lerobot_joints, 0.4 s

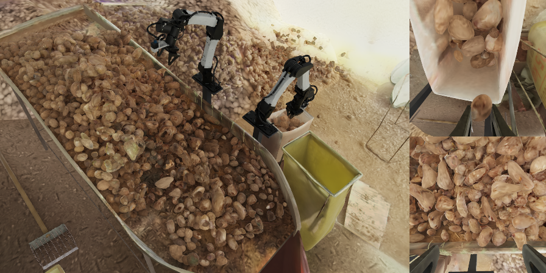R joints -13 76 98 -83 -6 -10, 275 -276 312, 48 -1 -87, -2 -100 0, 94. L joints 173 127 54 -21 -6 2, -288 249 -125, 6 -12 -99, 16 98 -11, 22. Camera 1114 997 1516, -42 -47 -78, -75 66 0
{"right_j1.pos": -13.5, "right_j2.pos": 76.5, "right_j3.pos": 98.4, "right_j4.pos": -83.5, "right_j5.pos": -6.1, "right_j6.pos": -10.4, "right_grip.pos": 100, "left_j1.pos": 172.6, "left_j2.pos": 126.5, "left_j3.pos": 53.6, "left_j4.pos": -21.2, "left_j5.pos": -6.4, "left_j6.pos": 1.7, "left_grip.pos": 24}

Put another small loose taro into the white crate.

{"right_j1.pos": -13.5, "right_j2.pos": 76.5, "right_j3.pos": 98.4, "right_j4.pos": -83.5, "right_j5.pos": -6.1, "right_j6.pos": -10.4, "right_grip.pos": 100, "left_j1.pos": 173.3, "left_j2.pos": 134.3, "left_j3.pos": 52.9, "left_j4.pos": -9.7, "left_j5.pos": -12.0, "left_j6.pos": 0.3, "left_grip.pos": 49}
